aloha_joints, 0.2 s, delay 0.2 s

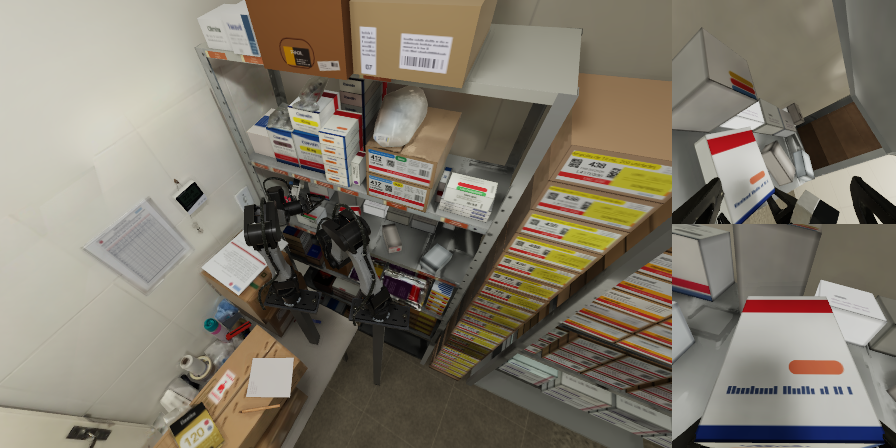R joints 49 113 28 53 49 14, 334 24 66, 94 -8 -34, -2 -98 17, 86. L joints 19 93 38 30 74 -31, 367 124 201, 56 -82 -12, -40 -39 83, 92. Camera -394 -204 1078, 58 21 -78, 21 -97 -11
[0.333, 1.625, 0.659, 0.520, 1.289, -0.549, 0.99, 0.851, 1.974, 0.496, 0.922, 0.858, 0.253, 0.92]

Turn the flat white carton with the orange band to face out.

[0.360, 1.639, 0.644, 0.637, 1.321, -0.981, 1.00, 0.906, 2.102, 0.680, 0.675, 1.039, 0.646, 0.87]
